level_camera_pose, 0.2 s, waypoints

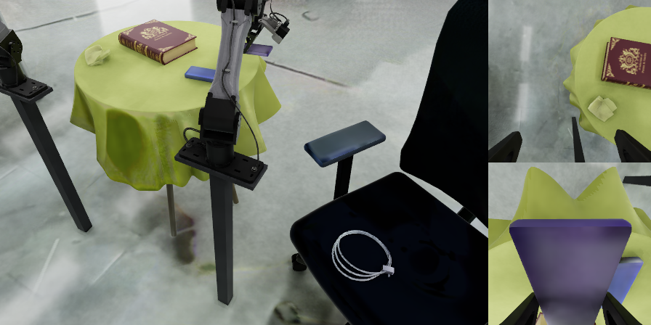R 19 525 1063, -15 99 -1, -31 -5 -95, 63. L -578 290 1196, 24 87 44, 88 0 -47, 92. Camera 608, 1 70 72, 100 -2 0
R505631516485599499469495405063 L355573549524587544588500453092

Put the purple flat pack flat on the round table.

R497636523482598501466495406049
